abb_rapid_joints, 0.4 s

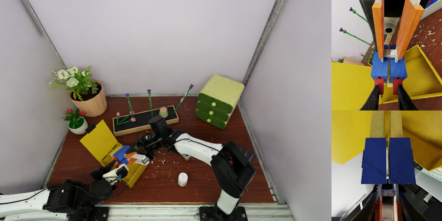R joints 45 98 66 -6 -56 95, 201 97 190, -30 88 -37, -51 -48 -71, 33. L joints -81 33 29 -43 -55 8, 159 159 180, 86 -27 -44, -52 -51 -69, 28. Camera -113 -69 877, 64 2 -77, 0 -100 -2
T_ROB_R: MoveAbsJ [45.0,98.4,66.1,-5.9,-55.5,94.7], vmax, fine, tool0;
T_ROB_R: g_MoveTo 32.6;
T_ROB_L: MoveAbsJ [-80.7,33.4,29.0,-43.0,-54.7,8.4], vmax, fine, tool0;
T_ROB_L: g_MoveTo 28.1;

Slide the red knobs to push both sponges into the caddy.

T_ROB_R: MoveAbsJ [44.9,98.4,66.3,-5.9,-56.9,94.5], vmax, fine, tool0;
T_ROB_R: g_MoveTo 0.0;
T_ROB_L: MoveAbsJ [-76.5,29.4,25.3,-40.5,-52.2,14.1], vmax, fine, tool0;
T_ROB_L: g_MoveTo 27.7;
